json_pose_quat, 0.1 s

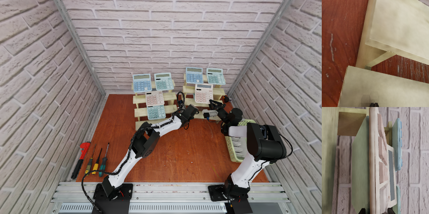R 495 -282 184, 88 46 4, -5 2 100, 20. L 471 -128 79, 74 -24 -64, 7 -91 41, 0. Camera -48 60 799, 63 0 -78, 0 -100 1
{"right": {"position": [0.495, -0.282, 0.184], "rotation": [0.386, 0.346, 0.602, 0.607], "gripper": 0.020}, "left": {"position": [0.471, -0.128, 0.079], "rotation": [0.181, 0.897, 0.115, 0.386], "gripper": 0.000}}

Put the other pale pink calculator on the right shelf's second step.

{"right": {"position": [0.474, -0.263, 0.180], "rotation": [0.351, 0.349, 0.614, 0.615], "gripper": 0.000}, "left": {"position": [0.461, -0.120, 0.053], "rotation": [0.150, 0.915, 0.104, 0.360]}}
